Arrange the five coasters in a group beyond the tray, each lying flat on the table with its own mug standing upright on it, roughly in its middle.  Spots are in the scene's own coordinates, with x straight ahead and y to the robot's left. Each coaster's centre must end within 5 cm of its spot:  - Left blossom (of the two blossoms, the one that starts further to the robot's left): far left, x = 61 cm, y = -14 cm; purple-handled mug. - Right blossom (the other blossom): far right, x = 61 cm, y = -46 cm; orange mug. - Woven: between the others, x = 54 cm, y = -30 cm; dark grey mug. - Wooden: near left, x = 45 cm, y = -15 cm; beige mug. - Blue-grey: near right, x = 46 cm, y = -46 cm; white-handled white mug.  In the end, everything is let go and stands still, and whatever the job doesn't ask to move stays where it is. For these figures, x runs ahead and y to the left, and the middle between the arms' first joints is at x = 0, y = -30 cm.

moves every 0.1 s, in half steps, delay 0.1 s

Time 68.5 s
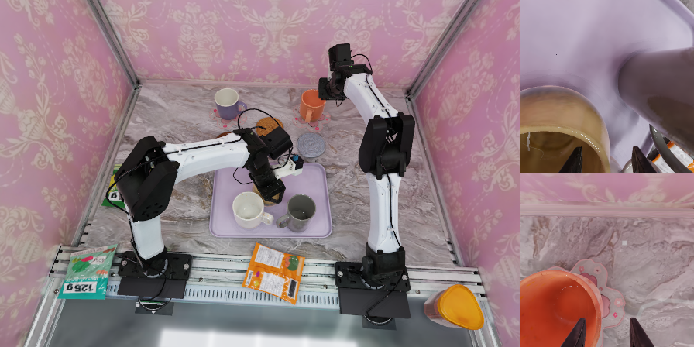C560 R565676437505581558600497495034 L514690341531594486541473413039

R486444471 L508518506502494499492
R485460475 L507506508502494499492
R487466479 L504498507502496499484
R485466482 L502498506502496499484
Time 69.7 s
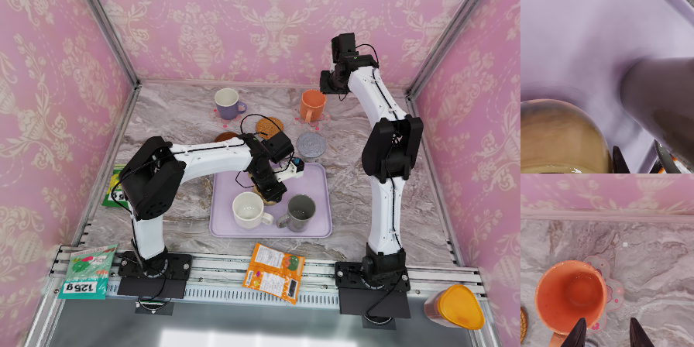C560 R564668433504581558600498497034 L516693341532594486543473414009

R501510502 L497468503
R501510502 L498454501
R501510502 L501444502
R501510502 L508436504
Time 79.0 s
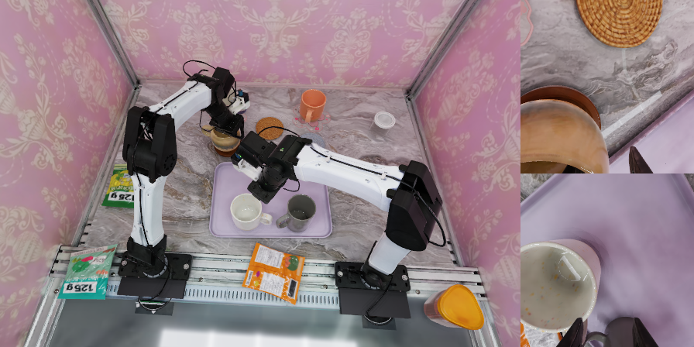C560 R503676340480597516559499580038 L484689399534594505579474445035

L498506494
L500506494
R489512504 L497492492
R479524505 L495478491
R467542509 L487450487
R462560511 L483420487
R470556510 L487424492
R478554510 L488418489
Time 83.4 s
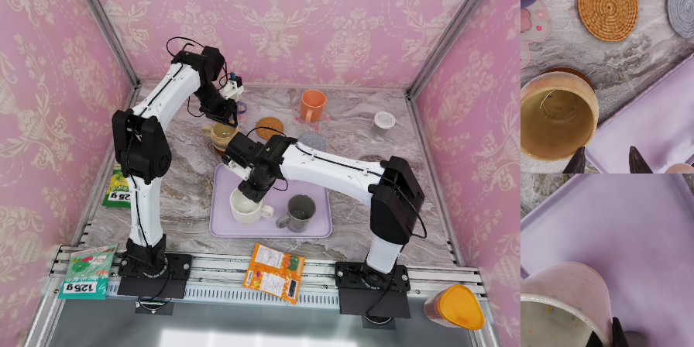C560 R498678341481597516559498581008 L480670397535594504579473445035

R497504499
R497506499
R498504501
R498504501
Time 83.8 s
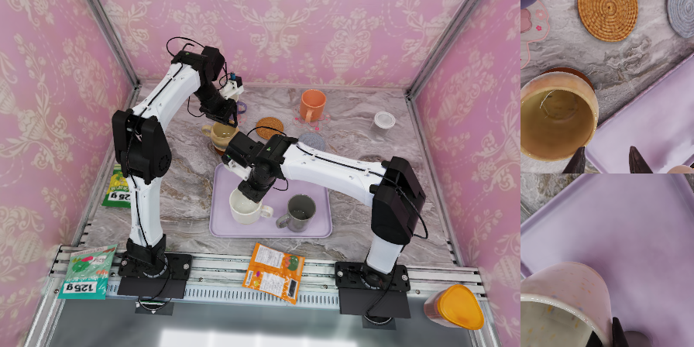C560 R497678341480597516559499581008 L480670397535594504579473445035

R498504501
R498504501
R500504500
R500504500
R500504500
R502506499
R502506499
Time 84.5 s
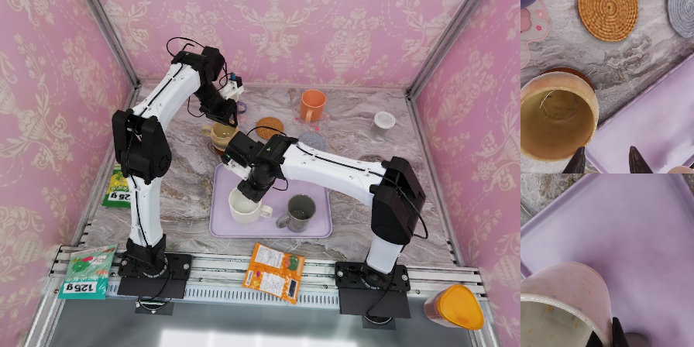C560 R497678341479597516559499581008 L480670397535594504579473445035

R507506514
R511506532499504498493
R522506558499508498493
R529504579501512497493
R526504582501512497493
R528506581499510496493
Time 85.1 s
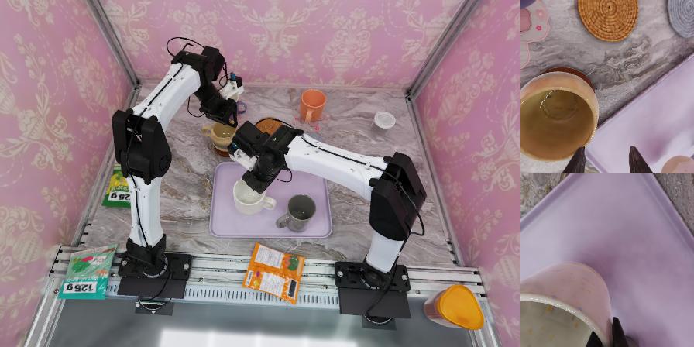C560 R501677352480596518565499576008 L480670397535594504579473445035

R533508577499508496493
R537508578497508497493
R531508555496506495493
R533508554496506495493
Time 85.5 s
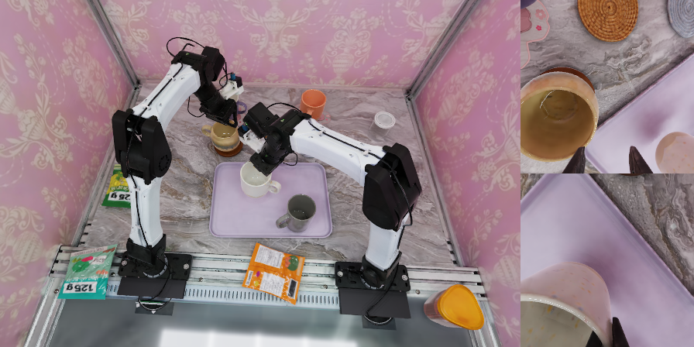C560 R506677363481596520569499572008 L480670397535594504579473445035

R536508555496506495493
R544510565495508498493
R538510555495508498493
R544510555496508495493
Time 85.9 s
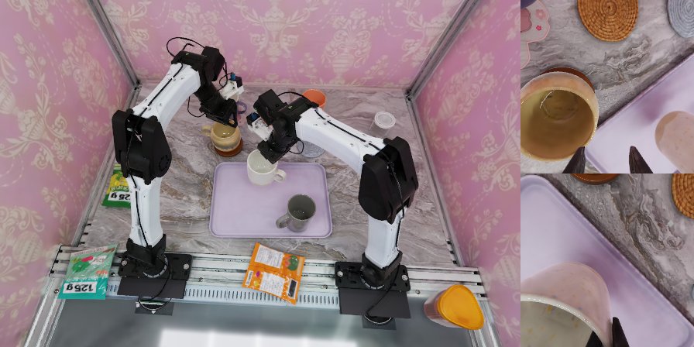C560 R512677372482596521573499568008 L480670397535594504579473445035

R545510552494506496493
R550510559494508496493
R541512545495506498493
R552512546494508496493 L506502494501502502500
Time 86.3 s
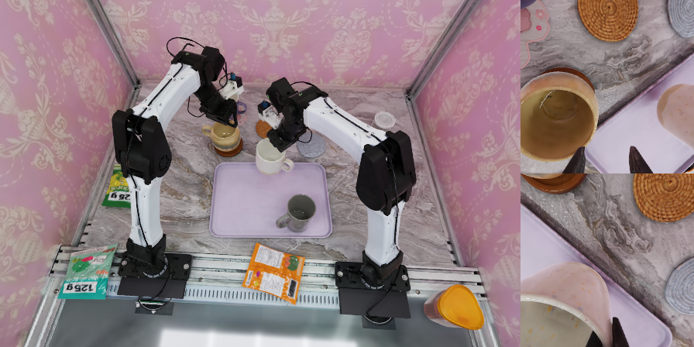C560 R519677382483596522577499564008 L480670397535594504579473445035

R555512543495508498493 L512502485503506501500
R562510551495510498493 L518500479504508501500
R550510540495508498493 L515492482506506500500
R554512541495508498493 L528476471515512499500
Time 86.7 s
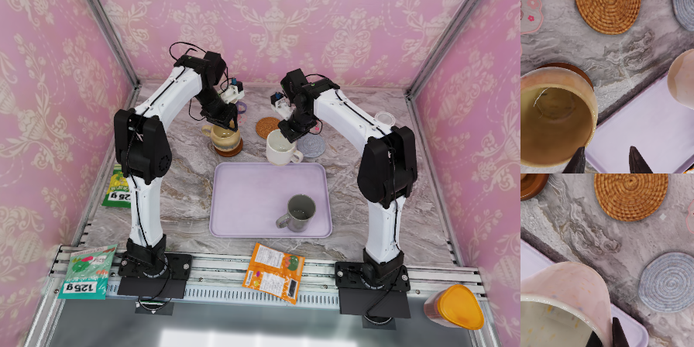C560 R530677391485596524582498558008 L481675394533594500578472444035

R557512537493506498493 L538464462520516497500
R567514541493508498493 L546458450525520498500
R553514531493506498493 L539456465524514496500
R560514532493508498493 L541462465526516495500
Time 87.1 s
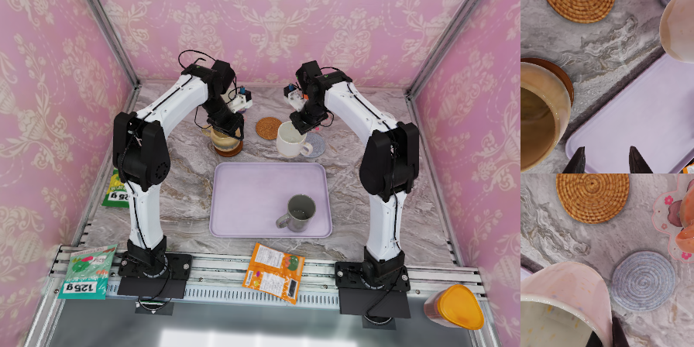C560 R537677397486596524584498554008 L486675387534594500573474437035

R560514532493506498493 L543468460526518495500
R566514539493508498493 L549472447528522497500
R567524534493508498493 L560466441530524494500
R565532529493508498493 L563462444531524491500
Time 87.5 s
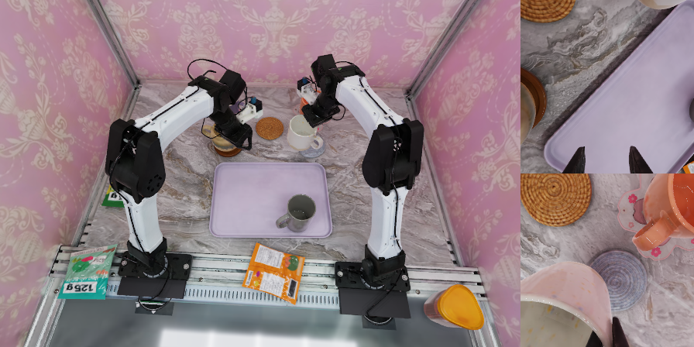C560 R547677403488596525587498549008 L493675377535594502566477428035

R556540521491506499493 L559464450531524491500
R535544515494502500493 L559466450530522490505
R520546514 L558468448530524490505
R508546512 L560468446530524488500
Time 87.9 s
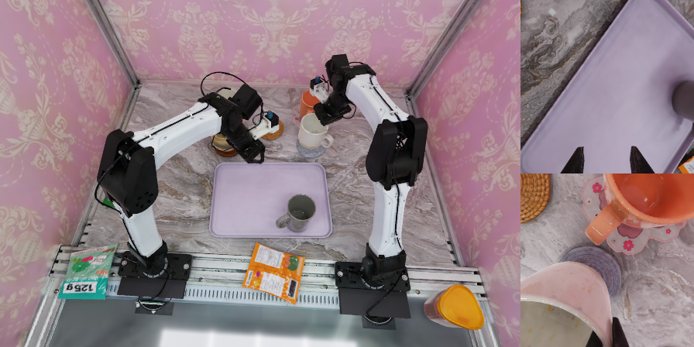C560 R557681407490597524589498545008 L502675366538593505554482418038

R504548507 L560466448529524486500
R504552501492498501493 L562466447529522486500
R506552500492500501493 L563466449528522484500
R506544498492500501493 L563466449528522482500
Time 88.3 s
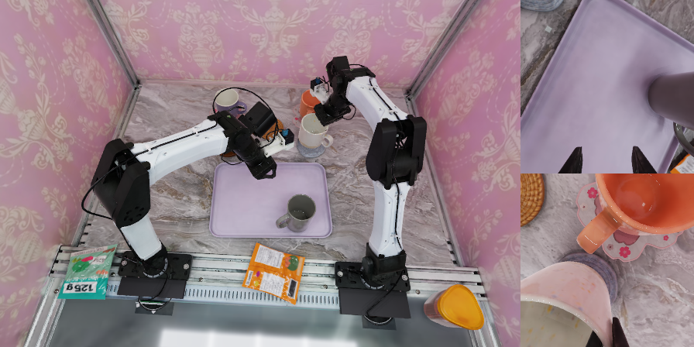C560 R557684409490596526589497546008 L512675353542590507539489408039

R505536496492500501493 L558464455526520483500
R502530495492500501493 L553464463524518483500
R504530494492500501493 L541462477522512484500
R504530494492500501493 L532464483518510485500
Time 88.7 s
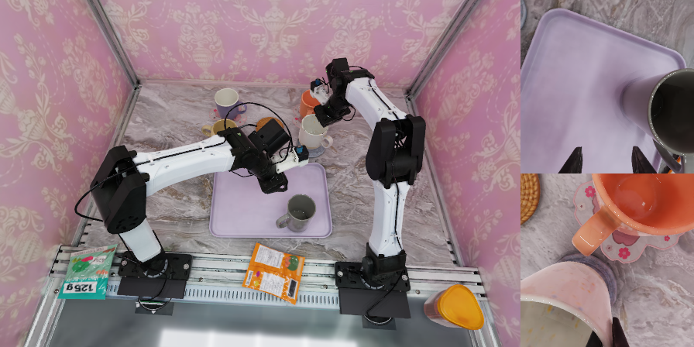C560 R557685409490596526589497545008 L520675344547588507527493404039

R504530494492500501493 L527466486516508486500
R504528494492500501493 L529464486516508486500
R502520493 L525464487516506486500
R501508496 L521464488514506487500
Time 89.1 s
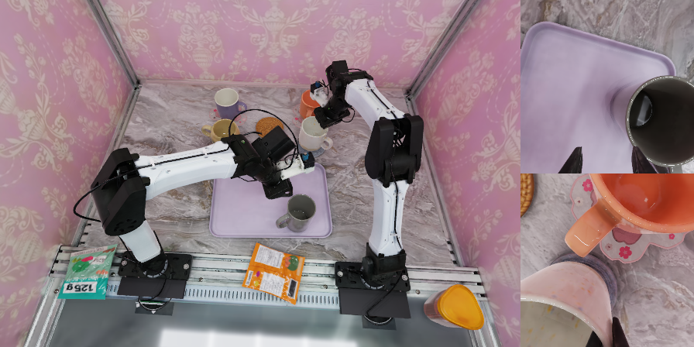C560 R558688409490597523589499545008 L523675341549587507523495403039

R499498496 L519464494513504487500
R499496498 L520464495513504487500
R499496498 L519464494513504487500
R499496498 L518466492513504489500
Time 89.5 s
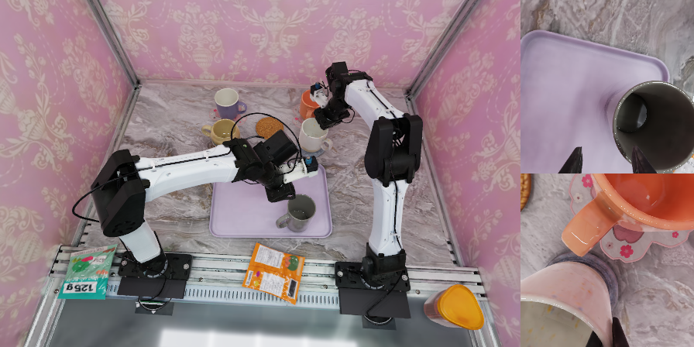C560 R558689408489597523589499545008 L525675339551586507519497402039

L515468495511502490500
R499496498 L513466500511500490500
L510466503511500490500
L508468504509500490500
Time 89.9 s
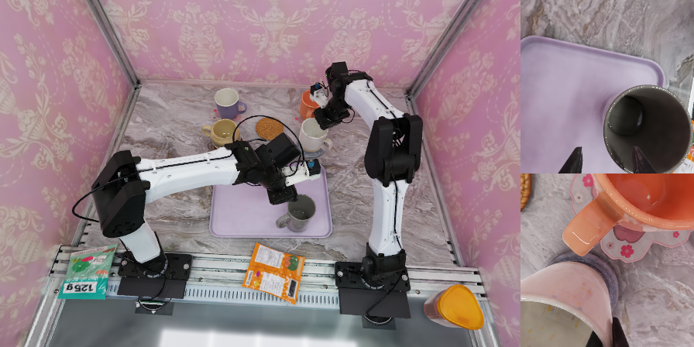C560 R558689408489597522589499545008 L526675338551585507518498402039

L508468504509500490500
L508468504509500490500
L507470502508500491500
L505480502506500494500
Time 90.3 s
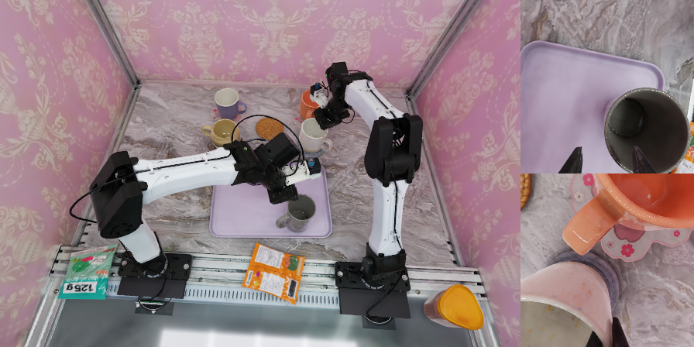C560 R558689408489597522589499546008 L526673338553584509518499402039

L503492501
hold
hold
hold
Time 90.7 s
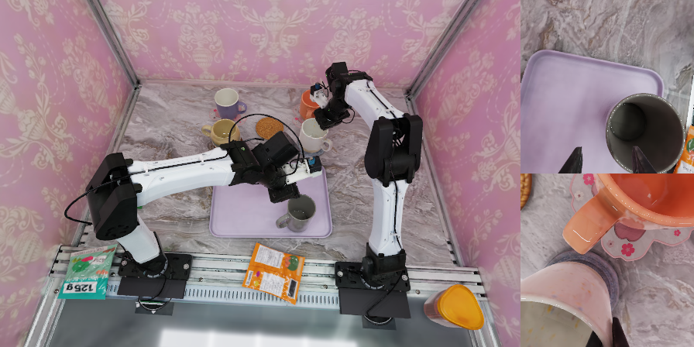C560 R558689408489597522589500546008 L527671338555583511518501402039

hold
hold
R499498503
R499498504502500499528
R499498504502500499528
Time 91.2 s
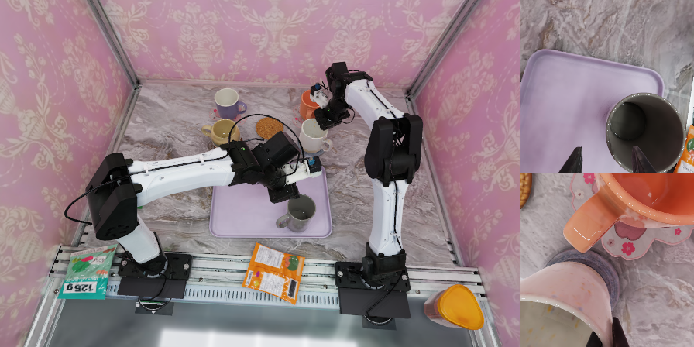C560 R558689408489597521589500546010 L527671338555583511518501402039

R501498502502500499521
R503506497
R502508495
R502508495
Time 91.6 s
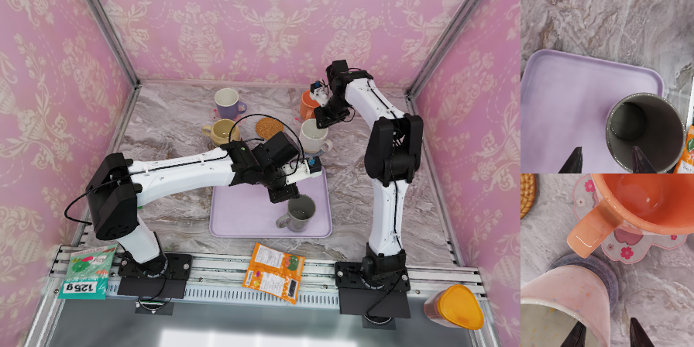C560 R557688409489597523589500546034 L527671338555583511518501402039

R504508494
R504508494
R506494492 L511512501
R506476492 L522524501
R508446487 L535542503
R509416484 L540560505
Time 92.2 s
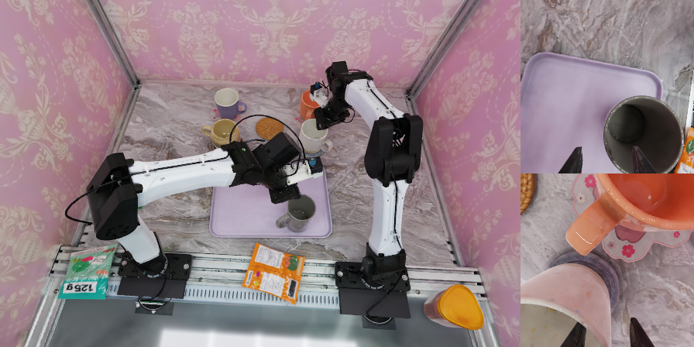C560 R557688408489597521589500546034 L528671338556582511517502401039

R509418490 L530552509
R509414490 L522548509
R512424481 L518544509
R512438481 L516546509
